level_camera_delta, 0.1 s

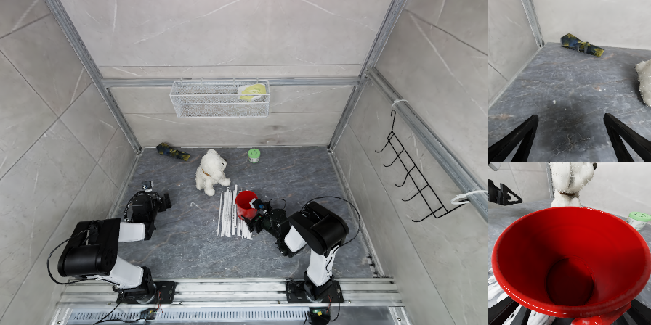R 26 839 425, -65 32 69, 72 -2 69, 89. L -409 821 495, -17 45 87, 98 0 19, 94. Camera 891, 0 76 65, 100 1 0

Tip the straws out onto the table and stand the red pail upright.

R519512488491499494459
